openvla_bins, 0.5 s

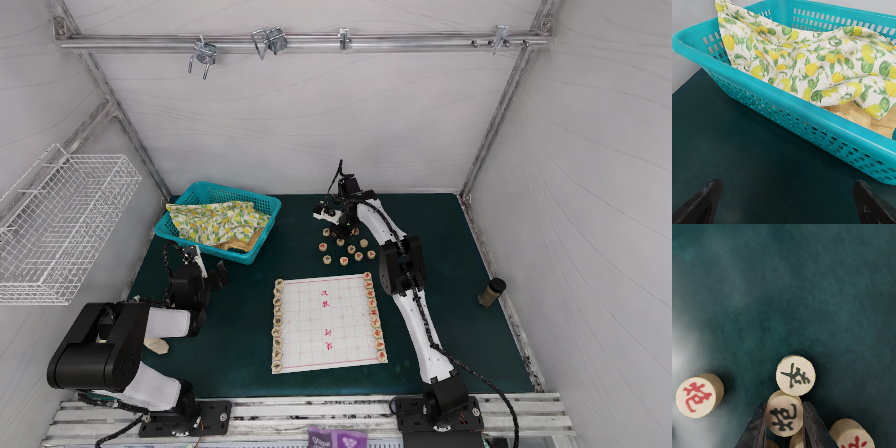R -9 35 1086, -46 43 78, 36 -71 60, 25. L -391 130 926, -23 -40 89, 97 -20 16, 93. Camera 872, 0 -64 -77

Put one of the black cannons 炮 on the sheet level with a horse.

132 112 101 139 124 131 54 128 128 128 128 128 128 255
